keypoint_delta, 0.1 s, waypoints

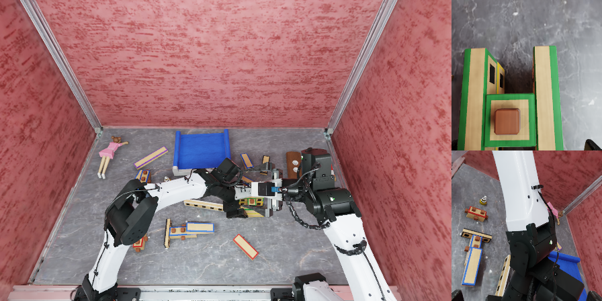R 59 567 338, -93 30 23, 4 -53 85, 89. L 72 839 429, 61 79 0, -1 0 -100, 88. Camera 893, 0 77 64, 100 0 0

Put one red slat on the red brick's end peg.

R500500500501503497501498504 L477468501505498496504498505
